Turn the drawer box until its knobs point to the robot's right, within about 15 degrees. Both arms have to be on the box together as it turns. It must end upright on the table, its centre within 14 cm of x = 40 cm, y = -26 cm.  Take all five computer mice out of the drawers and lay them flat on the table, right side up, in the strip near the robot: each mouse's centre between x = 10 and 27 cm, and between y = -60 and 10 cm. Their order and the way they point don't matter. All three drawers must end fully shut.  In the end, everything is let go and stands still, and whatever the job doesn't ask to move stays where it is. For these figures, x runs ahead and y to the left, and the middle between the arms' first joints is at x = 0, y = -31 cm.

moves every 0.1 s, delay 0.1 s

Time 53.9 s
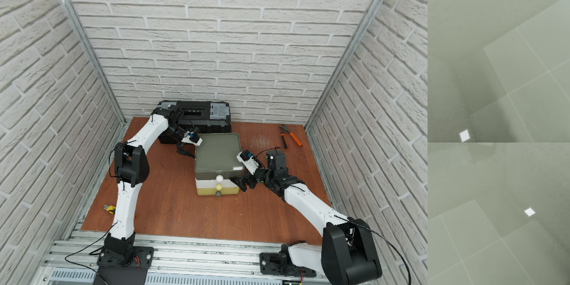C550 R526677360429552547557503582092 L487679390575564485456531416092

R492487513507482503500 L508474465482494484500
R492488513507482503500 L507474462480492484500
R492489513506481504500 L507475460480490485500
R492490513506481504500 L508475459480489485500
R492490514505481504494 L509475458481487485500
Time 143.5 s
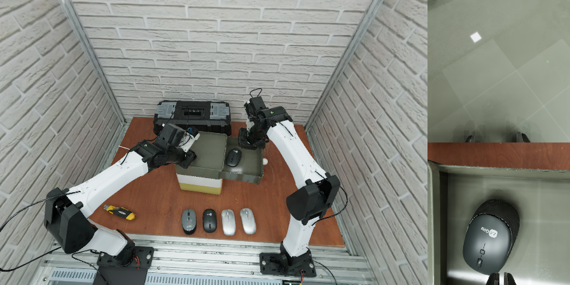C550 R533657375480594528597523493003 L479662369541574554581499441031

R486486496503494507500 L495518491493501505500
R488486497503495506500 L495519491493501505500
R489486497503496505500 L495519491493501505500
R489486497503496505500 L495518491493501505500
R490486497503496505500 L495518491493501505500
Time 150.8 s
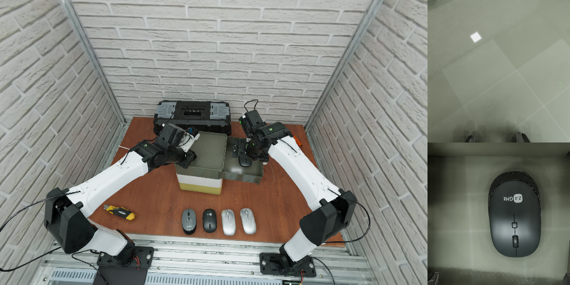C550 R536658365492592538599512491084 L479662369541574554581499441031

R502502501 L495518491493501505500
R504509508495500496500 L495518491493501505500
R505516515491499493500 L495518491493501505500
R505521521488497491500 L495519491493501505500
R507521522488496490500 L495519491493501505500
R508521517490496492500 L495519491493501505500
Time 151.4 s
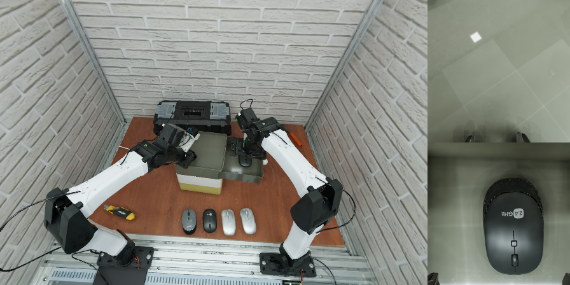C550 R536663369497595531599507490084 L479662369541574554581499441031

R507522513492496493500 L495518491493501505500
R506525508495497496500 L495519491493501505500
R504526509497498497500 L495518491493501505500
R502524508499499499493 L495519491493501505500
R501523508500499499493 L495518491493501505500
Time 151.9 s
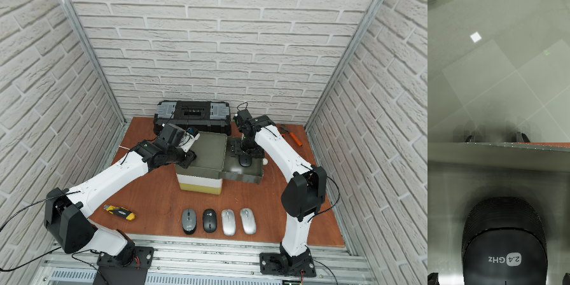C550 R538673374503598521600499493084 L479662369541574554581499441031

R501522507500499500491 L495519491493501505500
R501521506501499500494 L495518491493501505500
R501519505501500500494 L495518491493501505500
R503522503 L495518491493501505500
R504519502497500498460 L495519491493501505500
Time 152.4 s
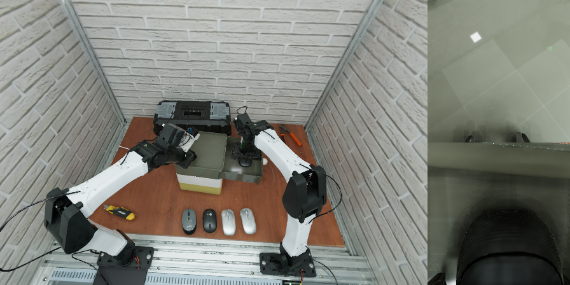C550 R537678376501597524600500494074 L479662369541574554581499441031

R504516501496500498460 L495519491493501505500
R504517499495500498460 L495518491493501505500
R504516499495500498460 L495518491493501505500
R504517499495500498460 L495519491493501505500
R504517499495500498490 L495519491493501505500
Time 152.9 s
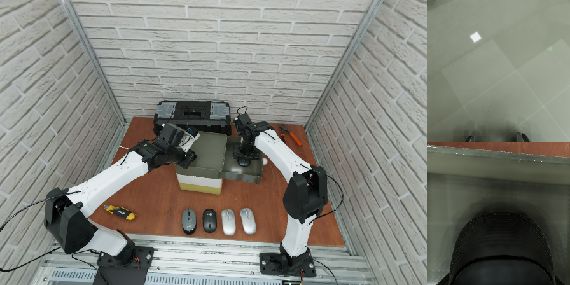C550 R537678377501597526600500494061 L479662369541574554581499441031

R504517499495500498490 L495518491493501505500
R504517499495500498490 L495518491493501505500
R504516499495500498490 L495519491493501505500
R504516499495500498490 L495518491493501505500
R507489480491500496490 L495519491493501505500
R511461462488500494490 L495519491493501505500
R514445449491499495490 L495518491493501505500
R515434444497499498490 L495518491493501505500
R516441439504500502490 L495519491493501505500
R517445439510501505490 L495519491493501505500
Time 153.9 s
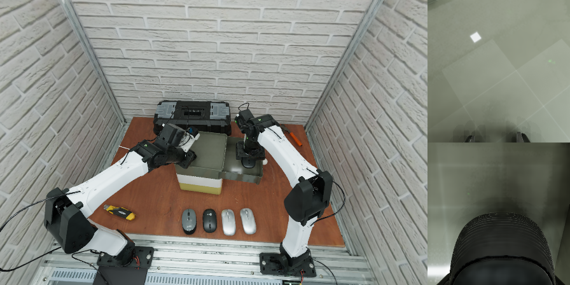C550 R540667365505598518600496496061 L479662369541574554581499441031

R521460437513502507490 L495518491493501505500
R523475436513502507490 L495518491493501505500
R523494438512501508490 L495518491493500505500
R521505443512499508490 L495518491493500505500
R520522451511496508490 L495519491493501505500
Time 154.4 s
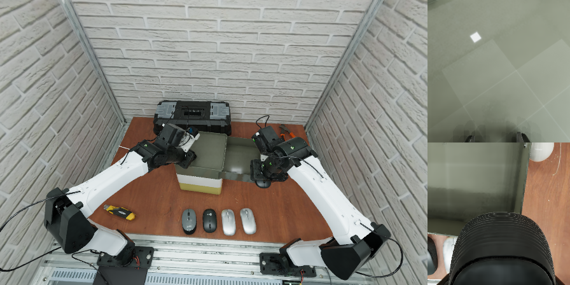C550 R548657341499596528600501497061 L479662369541574554581499441031

R517533459511493507490 L494518491493501505500
R515546471509492506490 L494518491493501505500
R512551480507491505490 L495518491493501505500
R509556493506492504490 L495518491493501505500
R508559502505492502490 L495518491493501505500
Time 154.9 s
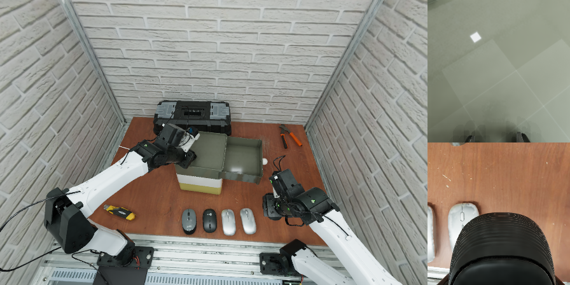C550 R559679319495594533600504503061 L479662369541574554581499441031

R502561511504492500490 L495519491493501505500
R496563517502492498490 L495519491493501505500
R489551520502494499490 L495518491493501505500
R486541520501496500490 L495518491493501505500
R489525516502498501490 L495518491493501505500
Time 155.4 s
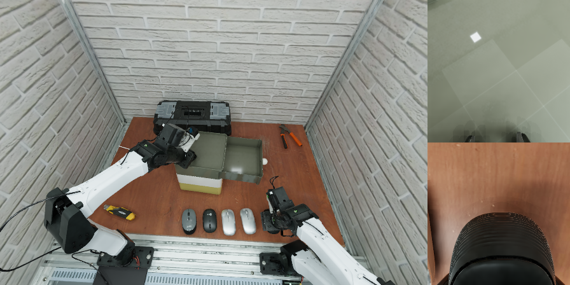C550 R563708316500597523600498508061 L479662369541574554581499441031

R493517510503500502490 L495519491493501505500
R496509505503501502490 L495518491493501505500
R497505504503501502490 L495518491493501505500
R498503501502500502514 L495518491493501505500
R498503500501501501514 L495518491493501505500
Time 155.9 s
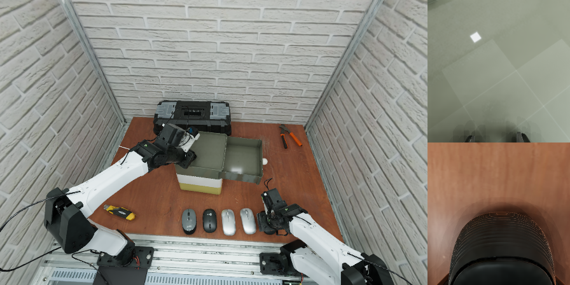C550 R562716317500598521600498509061 L479662369541574554581499441031

R499503498500501501513 L495519491493501505500
R500503496 L495519491493501505500
R500502496 L495518491493501505500
R500502496 L495518491493501505500
R500502496 L495519491493501505500
R500503496 L495518491493501505500
R500503496 L495518491493501505500
R500502496 L495518491493501505500
R500502496 L495519491493501505500
R500502496 L495519491493501505500
R500502496 L495519491493501505500
R500503496 L495518491493501505500
R500480496 L495518491493501505500
R500457496 L495519491493501505500
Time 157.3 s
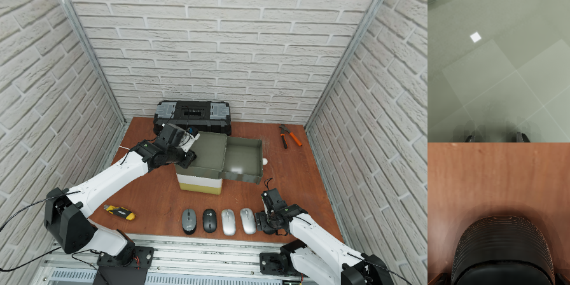C550 R562716318500597523600498509072 L479662369541574554581499441031

R499445497 L495518491493501505500
R498442500 L495519491493501505500
R509454509506493506500 L495518491493501505500
R519462519512486510500 L495518491493501505500
R520457542522476516500 L495519491493501505500
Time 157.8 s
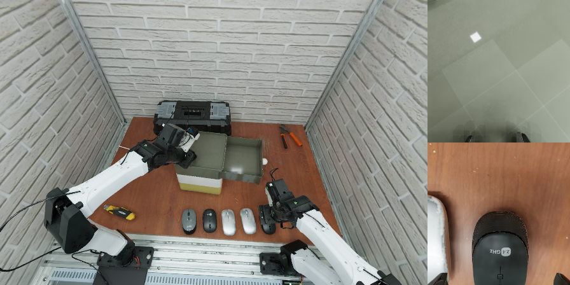C550 R564699321498596526600500508072 L479662369541574554581499441031

R507448559529464520500 L495518491493501505500
R495439575537455522494 L495518491493501505500
R490435583541451522494 L495519491493501505500
R483432584546450522490 L495518491493501505500
R479429583548452522494 L495518491493501505500
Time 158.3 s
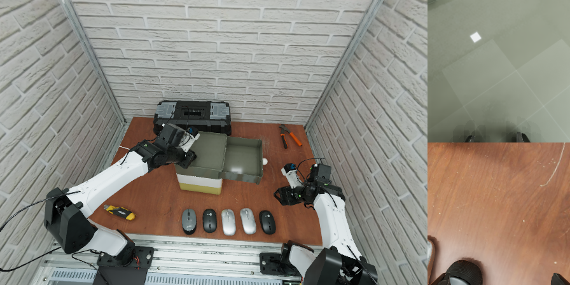C550 R575687343467584544592517536067 L479662369541574554581499441031

R459436570549455523500 L495518491493501505500
R443445557548458524500 L495519491493501505500
R435459535537466521500 L495518491493501505500
R438467523526474516500 L495518491493501505500
R439474514517480512500 L495519491493501505500
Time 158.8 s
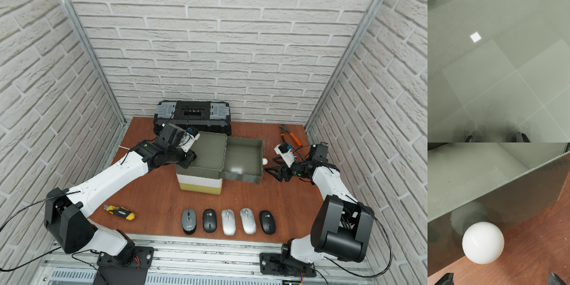C550 R560674368429550549560507579064 L479662369541574554581499441031

R438480510511484511500 L495518491493501505500
R432484508507485511500 L495518491493501505500
R430485507505486511500 L495518491493501505500
R432485508503486510500 L495518491493501505500
R436485508503488509500 L495518491493501505500
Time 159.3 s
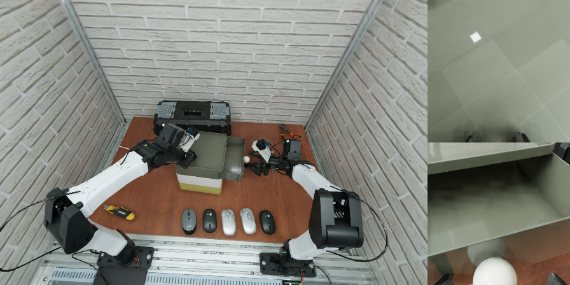C550 R534673373416539537541502591064 L479662369541574554581499441031

R447485509503490507500 L495519491493501505500
R455480511505492506500 L495518491493501505500
R464478511505494505504 L495519491493501505500
R469479509505494505500 L495518491493501505500
R480481507504496504500 L495518491493501505500
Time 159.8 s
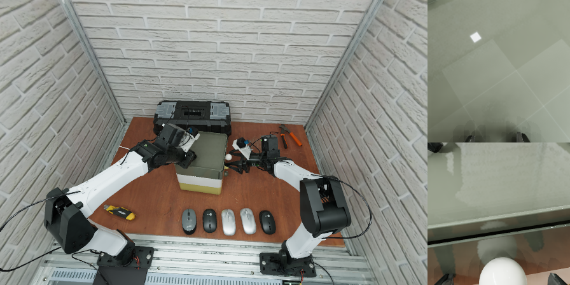C550 R515674374410535526530505595064 L479662369540574554581499441031

R486482505504497504500 L495519491493501505500
R487481503505497504500 L495519491493501505500
R487481503505497504500 L495518491493501505500
R487481503505497504500 L495519491493501505500
R487481503505497504500 L495519491493501505500
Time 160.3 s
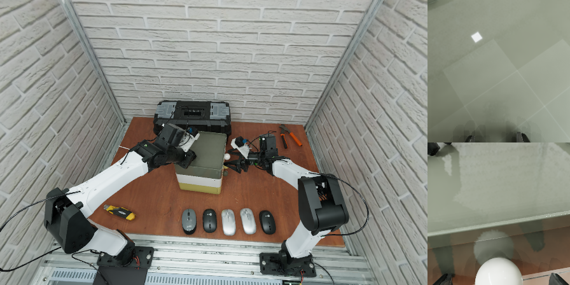C550 R514674375410535526530506595065 L479662369540574555581499441031

R487481503505497503500 L495519491493501505500
R487481503505496503500 L495519491493501505500
R499482501505496503500 L495499491493501505500
R511482499506496503500 L495480491493501505500
R523482495505497503500 L490464487493501504500
R533481492504497503500 L486449486497501502500
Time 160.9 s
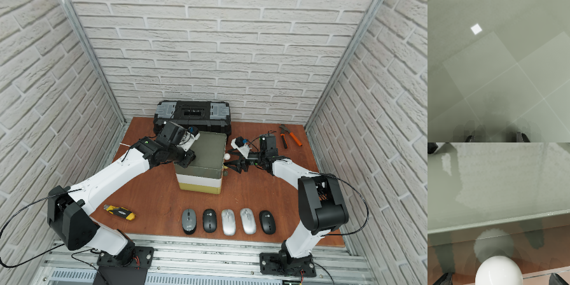C550 R516675376410536526529505595065 L478662367536579550581499441031

R537477487504496502500 L473447481
R536475481504495501500 L462453477504501497500
R534472478503494501500 L453462470504501497500
R534470478503494501500 L453463467506503496500
R521472481503494502500 L472470476506504496500
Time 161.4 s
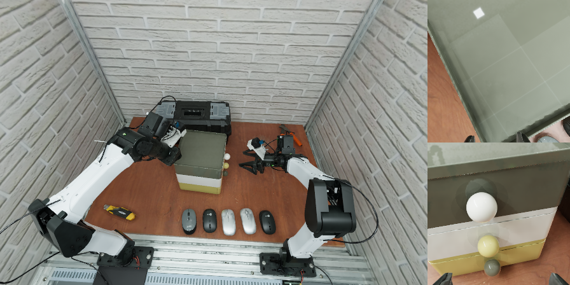C550 R533673374412539529533504594065 L463651360532583546583500444031

R507476483503494503500 L490478487506505496500
R496479485502494504500 L504483496506505496500
R493478489503494505500 L507483501506505495500
R493477493504495505500 L507481502507504495500
R494476495505496505500 L507480503508503495500
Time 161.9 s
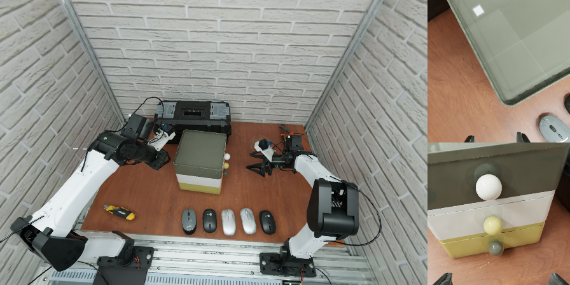C550 R539673370413541527532505595065 L456650355532584544582499443031

R494475496505496505500 L507480504508503495500
R494475496505496505500 L506480504508502495500
R494475497505496506500 L506480505508502495500
R494475497505497506500 L506480504508502495500
R494476497504497506500 L506480505508502495500
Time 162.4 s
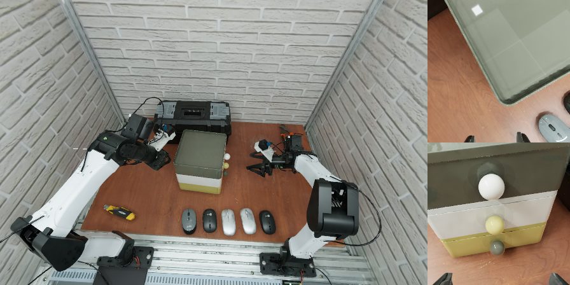C550 R539673370413541526531505595065 L456650355532584544582499443031

R494476497504497505500 L506480504508502495500
R494476497504497505500 L507480504508502495500
R494476497504497505500 L507480504508502495500
R494476497504497505500 L506480505508502495500
R494476497504497505500 L505480505508502495500
R494476497504497505500 L506480505508502495500
R494478497504497505500 L507480504508502495500
R496485497502498504500 L507480504508502495500
R498494498 L506480505508502495500
R499499499 L505480505508502495500
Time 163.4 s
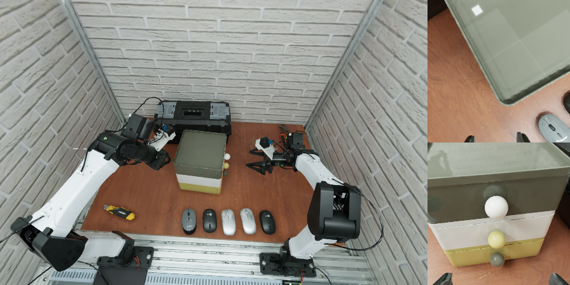C550 R537667370411537526529501596065 L457650355532584544582499443031

L506480505508502495500
L506480504508502495500
L506480504508502495500
L506480504508502495500
L506480504508502495500
L506480504508502495500
L506480505508502495500
L505481505508502496500
L504483505507501497500
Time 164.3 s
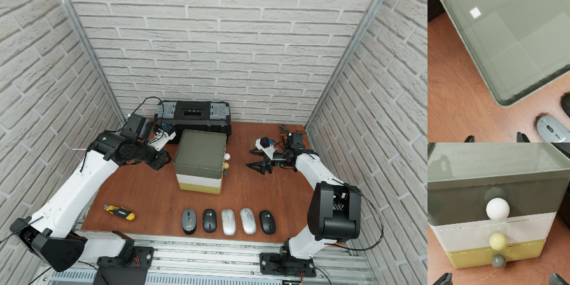C550 R537667369410536526528502596066 L457649355534583545581498442031

L503486504506501498500
L502487504505500498500
L501487504505500498500
L502487504505500498500
L502487504505500498500
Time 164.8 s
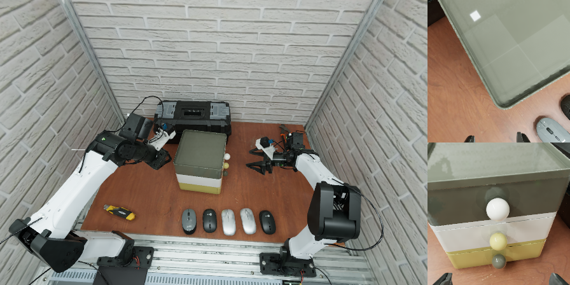C550 R537667369410536526528502596066 L458648355535582545581498441031

done
